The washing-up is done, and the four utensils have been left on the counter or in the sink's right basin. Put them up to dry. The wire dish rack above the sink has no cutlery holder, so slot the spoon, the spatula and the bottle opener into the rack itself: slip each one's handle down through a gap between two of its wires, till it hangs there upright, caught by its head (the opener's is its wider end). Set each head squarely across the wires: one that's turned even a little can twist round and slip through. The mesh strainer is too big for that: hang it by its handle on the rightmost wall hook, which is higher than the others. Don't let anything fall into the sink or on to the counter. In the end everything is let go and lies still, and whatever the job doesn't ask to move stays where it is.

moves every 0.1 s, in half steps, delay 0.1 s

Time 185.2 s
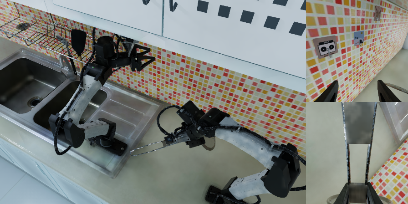C548 R533708384482590539473458586026 L495646442595501531531498405060

R492422517522538556490
R494418520524540555490
R494418527527542556490
R496416530527542556490
R497416534529542555490
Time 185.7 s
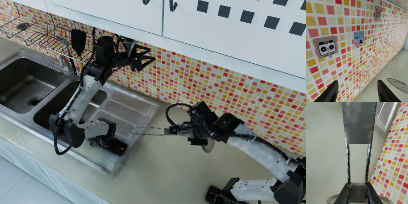C548 R535700384473582551504448585026 L495646442595501531531498405060

R499410538530544554490
R500410539531544556490
R501408541531544556490
R501408543532544558490
R502404545532546558490
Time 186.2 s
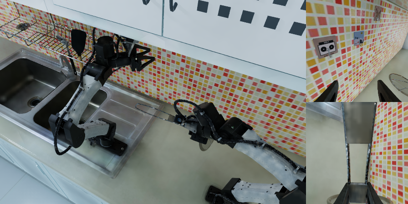C548 R537693388472571565536445576026 L495646442595501531531498405060

R505404546535546559490
R506402548535546559490
R507400547535544561490
R510398548537544560490
R513398549538546562490
